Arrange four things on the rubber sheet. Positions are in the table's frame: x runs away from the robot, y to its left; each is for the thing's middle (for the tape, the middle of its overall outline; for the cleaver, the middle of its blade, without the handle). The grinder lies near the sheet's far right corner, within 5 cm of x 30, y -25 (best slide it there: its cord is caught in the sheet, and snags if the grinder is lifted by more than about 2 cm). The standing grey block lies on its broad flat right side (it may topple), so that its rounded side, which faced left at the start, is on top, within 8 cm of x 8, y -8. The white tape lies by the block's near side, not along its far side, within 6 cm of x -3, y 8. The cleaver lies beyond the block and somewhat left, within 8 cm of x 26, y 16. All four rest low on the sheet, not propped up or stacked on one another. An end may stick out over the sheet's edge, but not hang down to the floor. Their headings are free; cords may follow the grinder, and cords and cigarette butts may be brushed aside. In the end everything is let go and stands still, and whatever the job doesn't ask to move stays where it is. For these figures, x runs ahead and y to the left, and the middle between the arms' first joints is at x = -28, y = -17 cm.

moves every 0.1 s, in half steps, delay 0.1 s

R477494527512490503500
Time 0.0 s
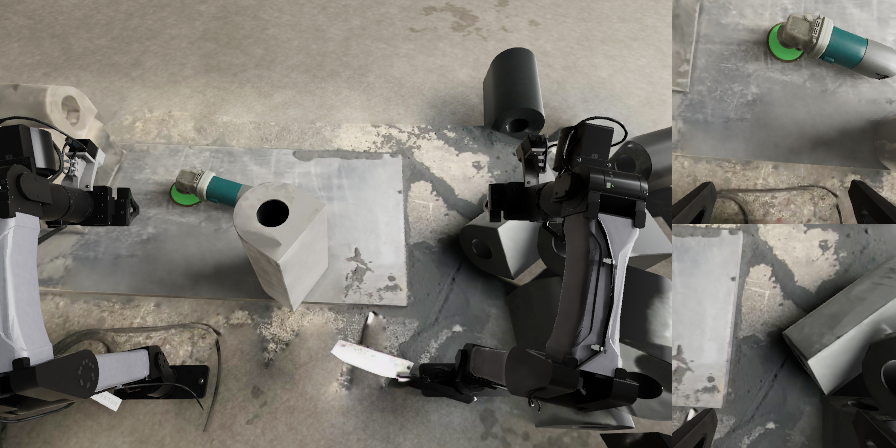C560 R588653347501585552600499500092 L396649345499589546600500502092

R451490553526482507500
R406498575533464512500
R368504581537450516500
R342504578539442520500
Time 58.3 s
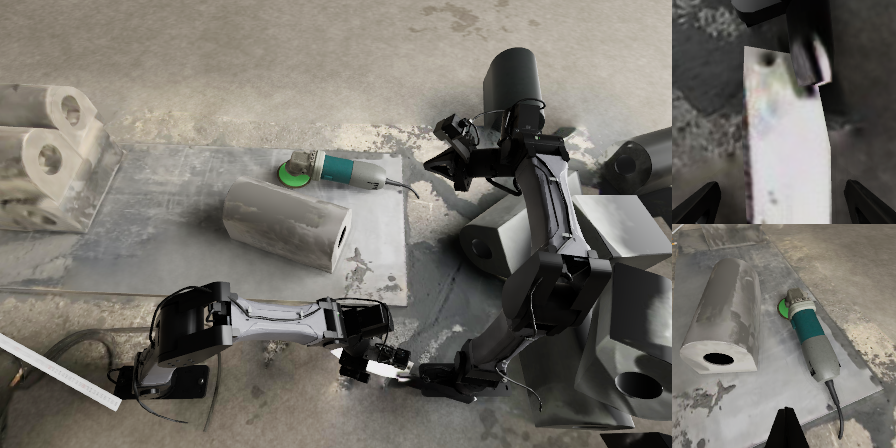C560 R552661380420548536541500591000 L528725289543589484464501407086

L480540499502500508460
L478540499501500510460
L476540499501500510460
L476540499501500510460
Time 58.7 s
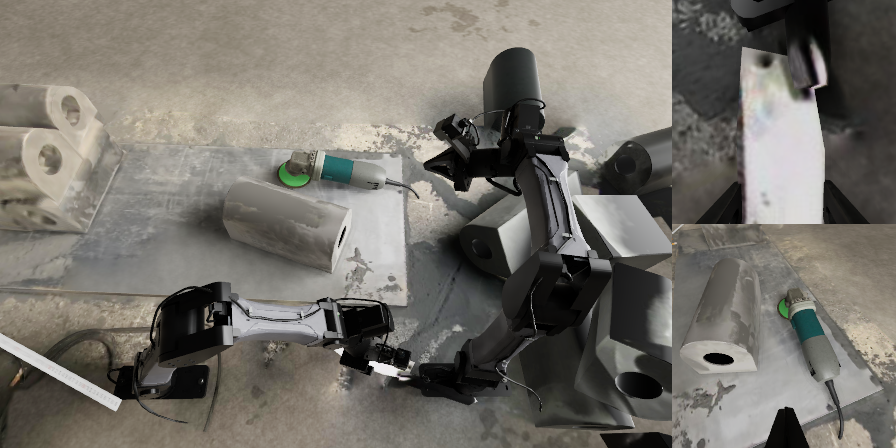C560 R552661380420548536541500591000 L528725289544589484464501407052

L476540499501500510460
L458530498499500516490
L440520497499502522490
L428494500499502524490
L418464506499502524490
L417442510499502520490
L427422512499502514490
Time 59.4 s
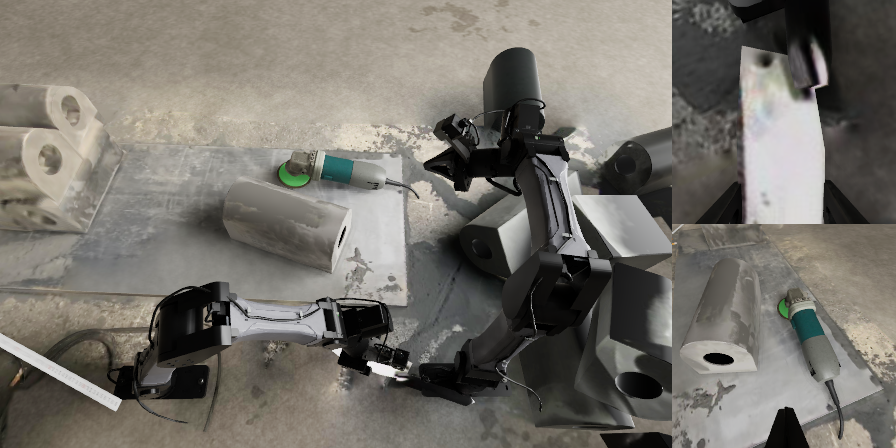C560 R552661380420548536541500591000 L525725288540590484464499407052

L459414518502500500490
L489408521505500488490
L507414520505502480490
L515418519507502478490
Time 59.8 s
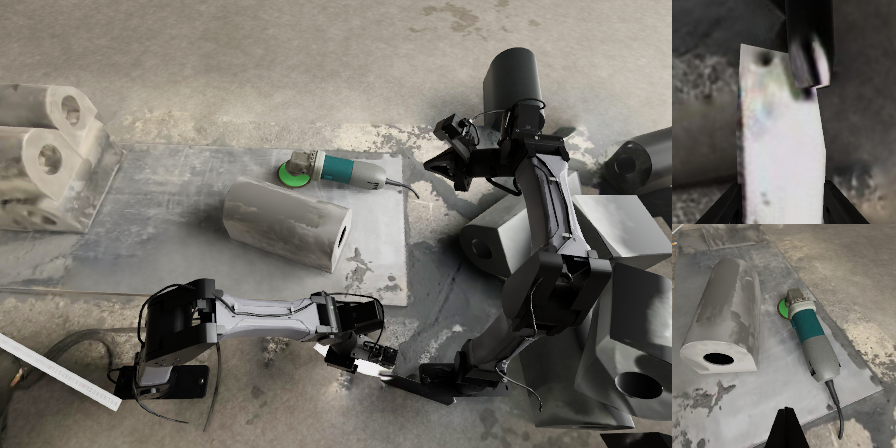C560 R552661380420548536541500591000 L517723289530594482465494407052

L517420517507502476490
L517422517507502478490
L517422517507502478490
L517422517507502478490
L517426515505502478490
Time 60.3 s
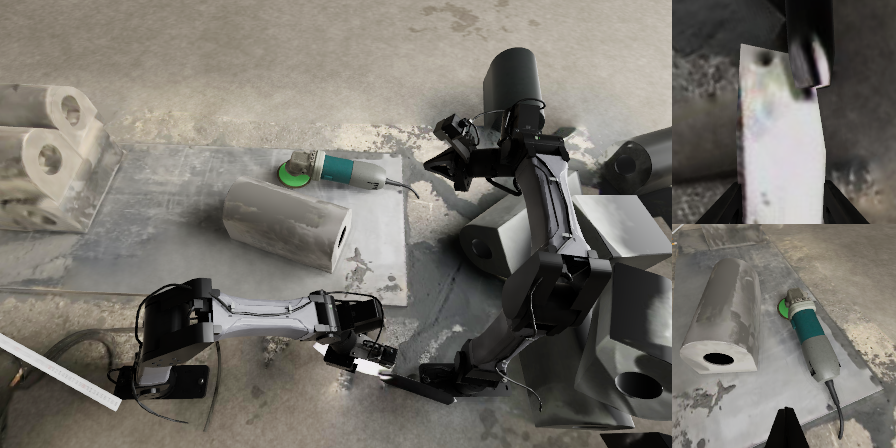C560 R552661380420548536541500591000 L517721289531593483465494407052

L515442513505502482490
L512462507503502488490
L508484500500502494490
L506496498
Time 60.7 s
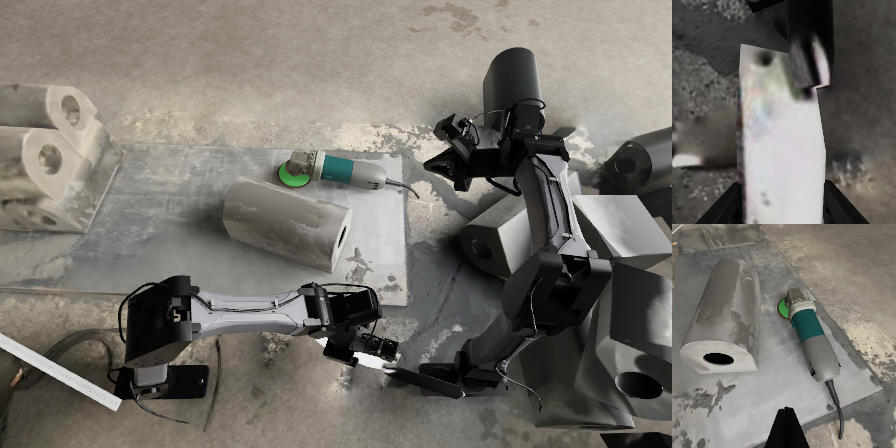C560 R552661380420548536541500591000 L518713291538591485464499407052

L506496498
L506496498
L506496498
L504496498
L504496498
L504496498
L504496498
L504496498
L504498500
L504498500
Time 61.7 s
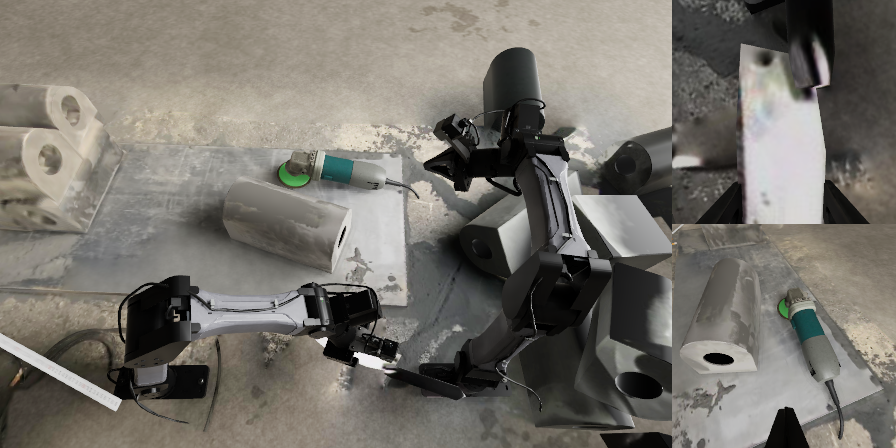C560 R552661380420548536541500591000 L518713291538591484463499407052

L504498500
L489484523502468500490
L473472547502438500490
L438448573504406500490
L403438593508386502490
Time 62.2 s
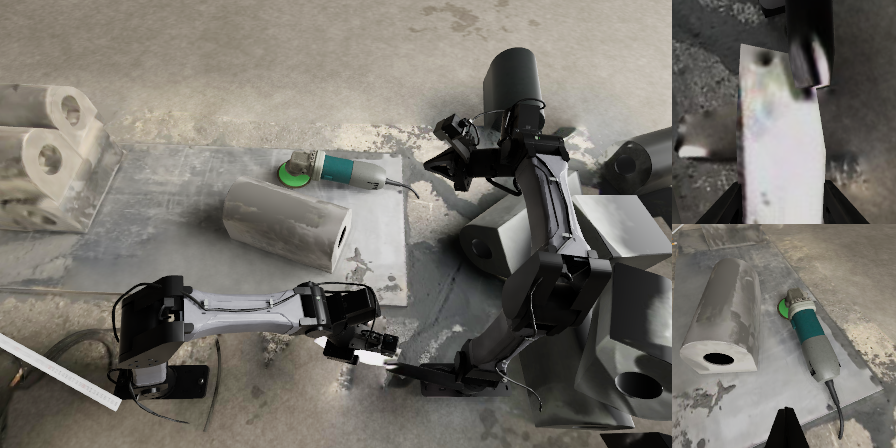C560 R552661380420548536541500591000 L518709293541590488475498403052

L376432602510378507490
L360434601510376509490
L351440594509380513490
L345448588509384515490
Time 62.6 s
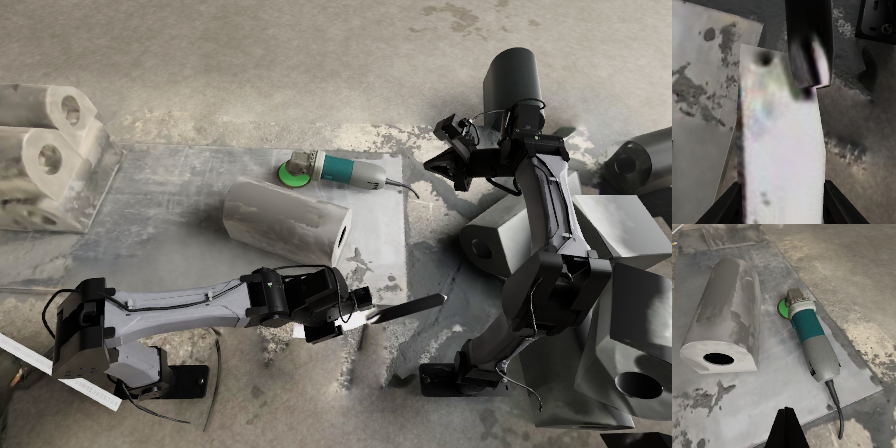C560 R552661380420548536541500591000 L504692305546588513527500404052

L353448588507396512490
L361444589509408511490
L381438600510434505490
L398430607512456497490
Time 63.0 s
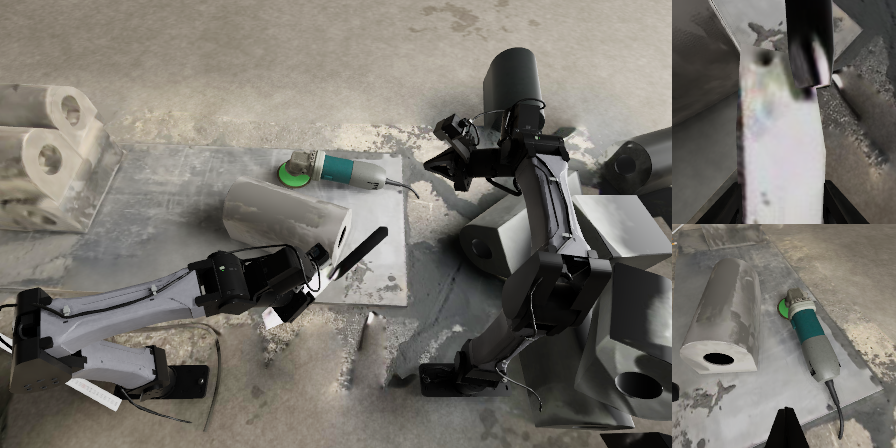C560 R552661380420548536541500591000 L486681317536588531566499425052

L408440617516484493490
L414454618516508495490
L414478620516524497490
L415490624516534499490
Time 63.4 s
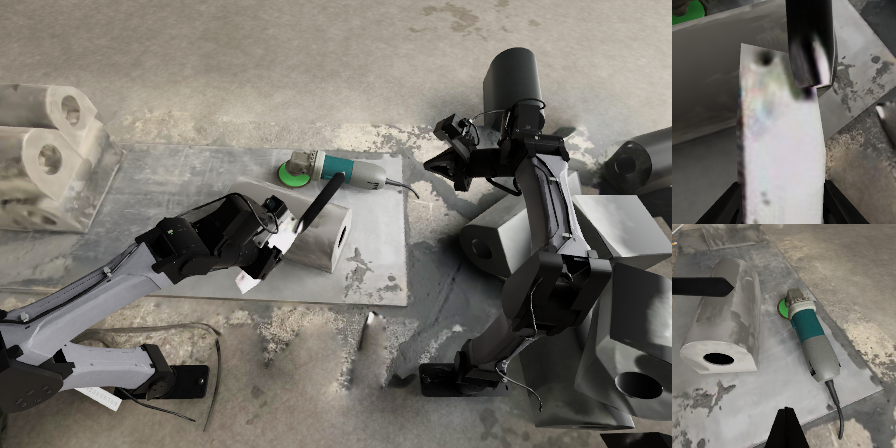C560 R552661380420548536541500591000 L469671336535584540577498437052

L409498625516532499490
L407504627514530499490
L407514631508526500490
L405524633504524502490
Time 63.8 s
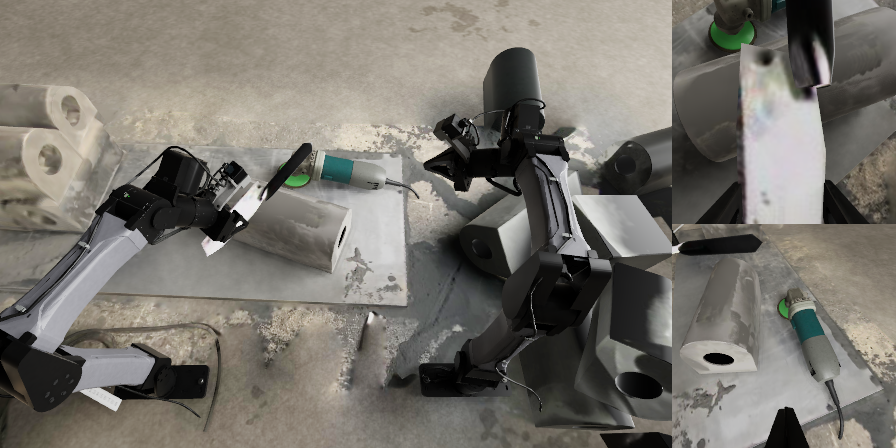C560 R552661380420548536541500591000 L448669356539582543575499433052

L399528631500522502490
L395534623496518504490
L391550624494514506490
L391566626492510508490
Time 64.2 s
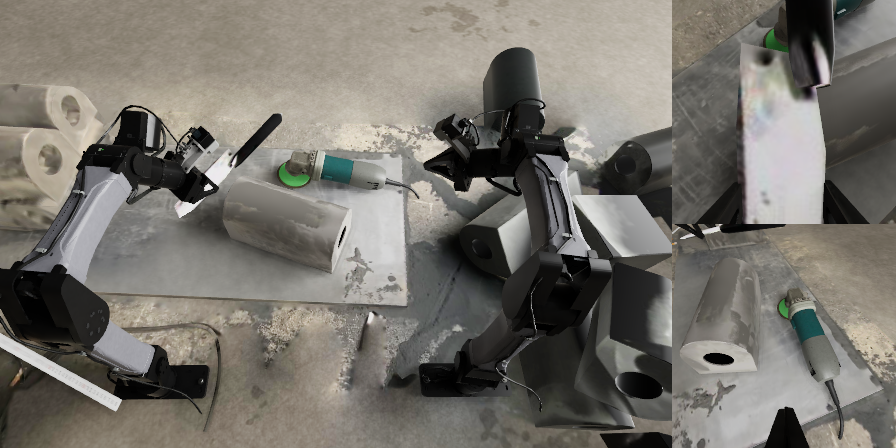C560 R552661380420548536541500591000 L428670379539581545573503432052

L403606625487504513490
L416640620485498517490
L449674597481496517490
L465690588481494519490
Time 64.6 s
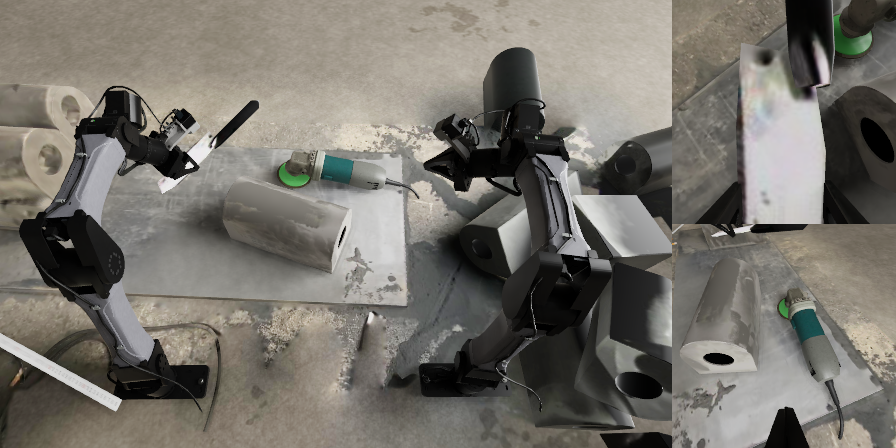C560 R552661380420548536541500591000 L412681400534583544574505433052

L482678571485496515490
L489660561491498512490
L498634542496500508490
L503618528498500506490
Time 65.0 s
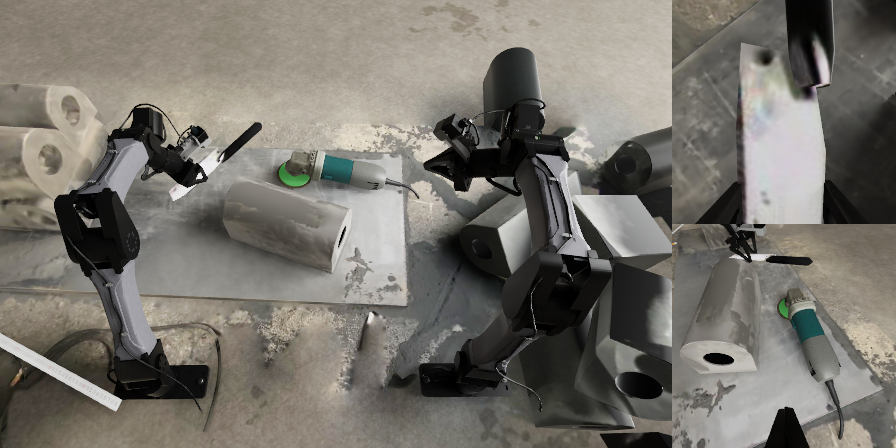C560 R552661380420548536541500591000 L409704410530588538575503434052

L505610510494500506490
L506618492486500503490
L507618478480500503490
L508614470476500503490
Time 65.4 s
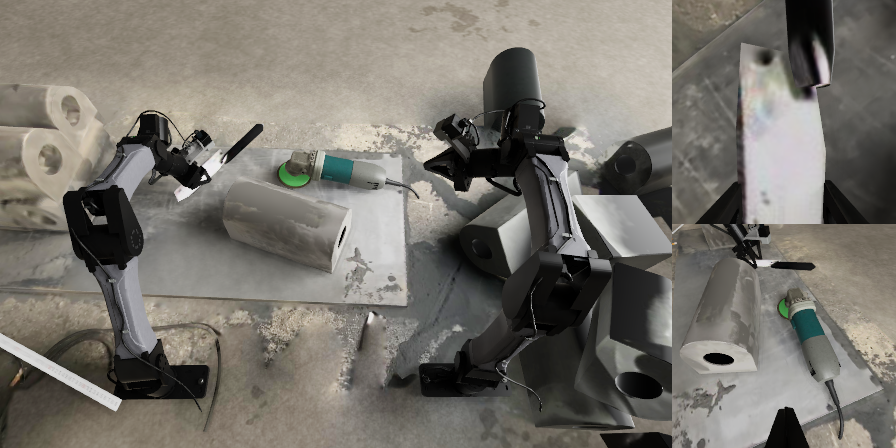C560 R552661380420548536541500591000 L408711414530586540575505434052

L508596470478500503490
L507582476482500503490
L507574476482500503532
L507574476482500503532
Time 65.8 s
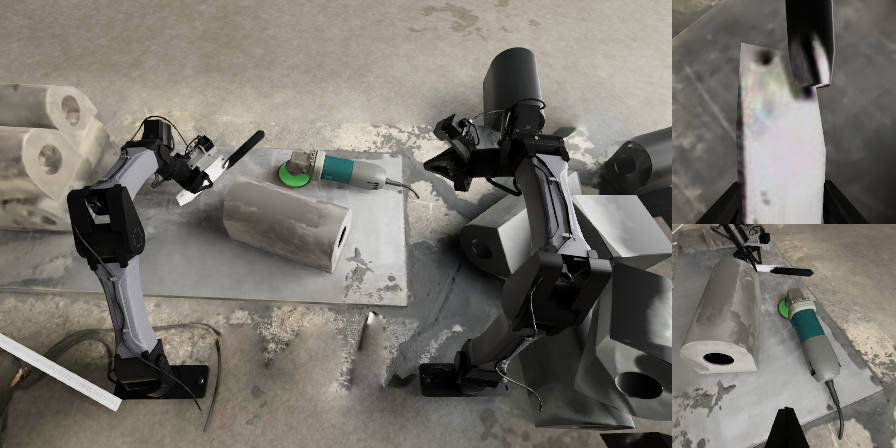C560 R552661380420548536541500591000 L408715413530587538575503434054

L507574476482500503528
L507576474480500503500
L507574472480500503500
L503562472482500503500
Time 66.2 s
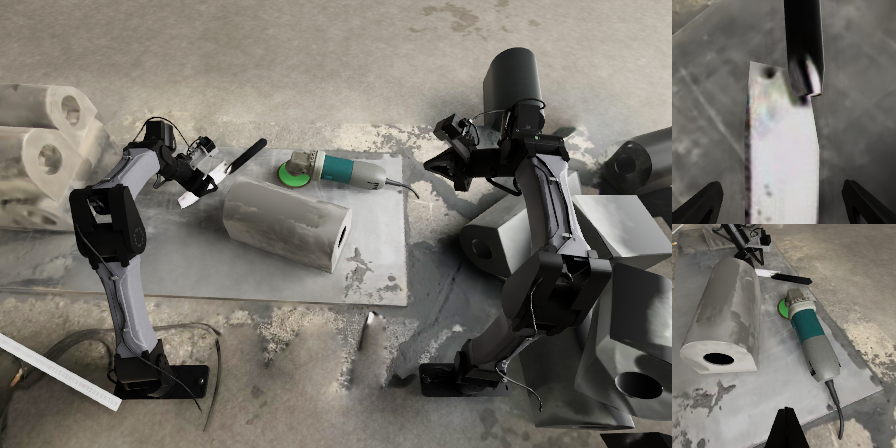C560 R552661380420548536541500591000 L409718413530588537574503433083

L499538480488498503500
L497532480490498503500
L497532480490498503500
L497532480490498503500
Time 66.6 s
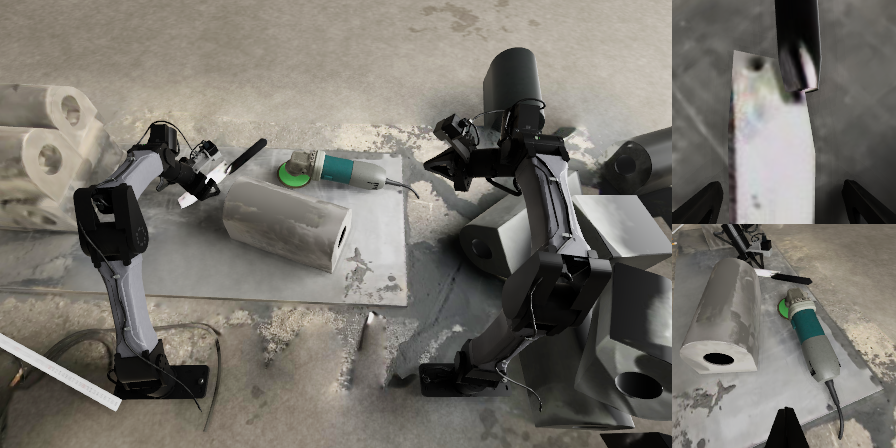C560 R552661380420548536541500591000 L410720412531588536574501433083

L495532480490498505500
L495532480488498505500
L495532480488498505500
L495532480490498505500
L495532480488498505500
L495532480490498505500
L495532480488498505500
L495532480488498505500
L495532480488498505500
L495530480490498505500
L495514482490498503500
L495496482492498502500
L493460486496498498500
L493424490500498494500
L476394465498484494500
L463366442498472492500
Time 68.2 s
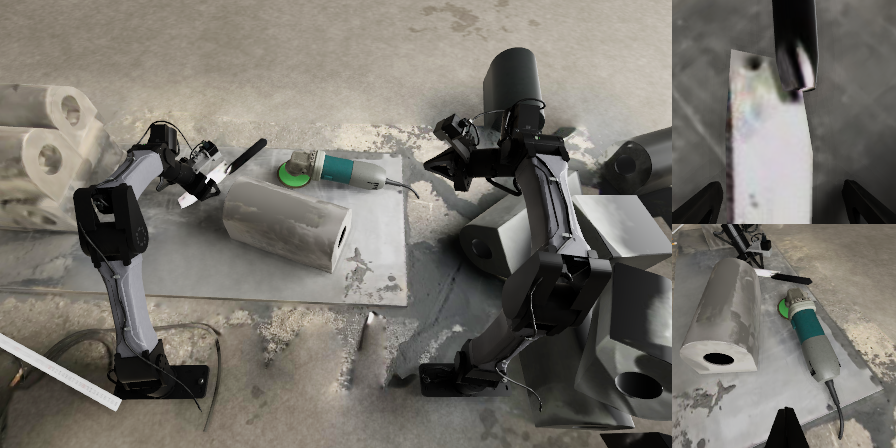C560 R552661380420548536541500591000 L410720411532589534574499433083

L435370400490442493500
L411384369482418497500
L398416340472400501500
L397444326462394502500
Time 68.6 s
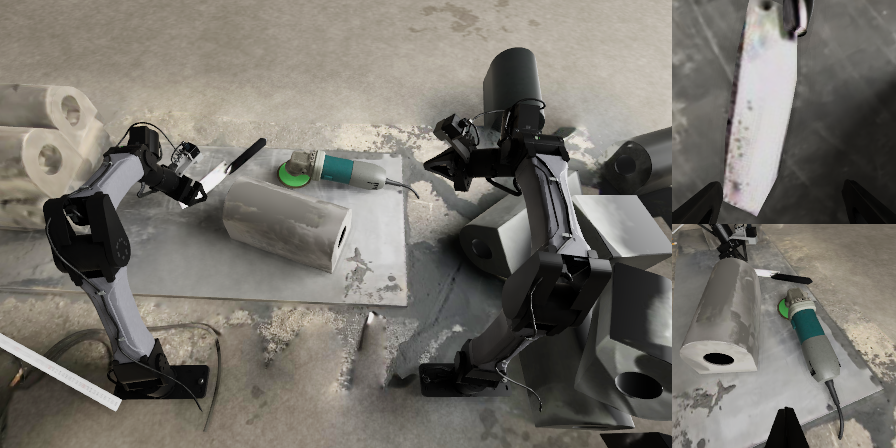C560 R552661380420548536541500591000 L403709396525591532588492453083

L405456321460400504500
L411456319462406504500
L417452321466414506500
L419450323470420506500
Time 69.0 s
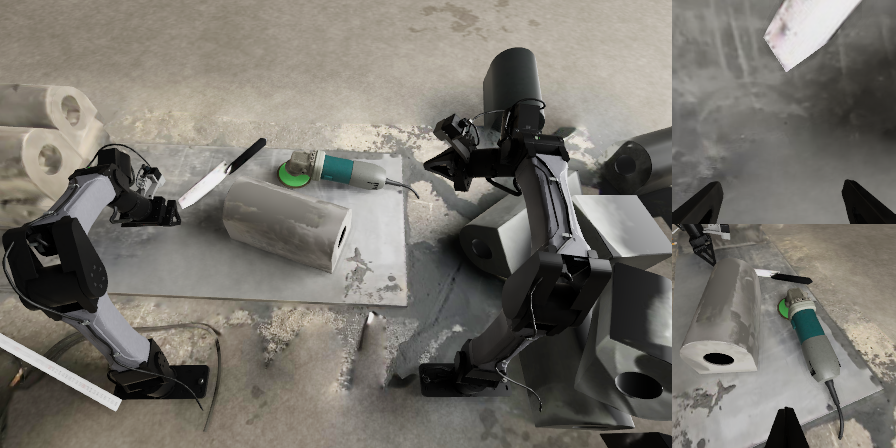C560 R552661380420548536541500591000 L389707370512597520599488500083

L415452335474428509500
L410456343478432509500
L395464358483438511500
L385468370487444513500
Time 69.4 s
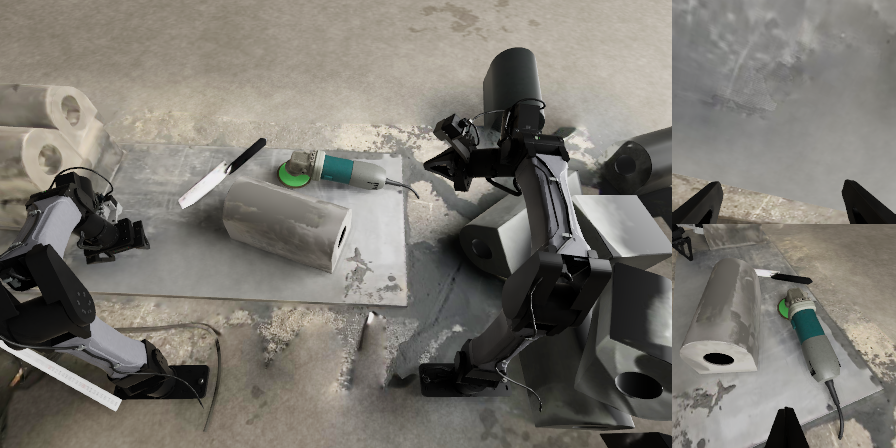C560 R552661380420548536541500591000 L374705347504599510593493536083

L366474389495448516494
L355478404501454518494
L344482426507462520491
L333486447511468523494
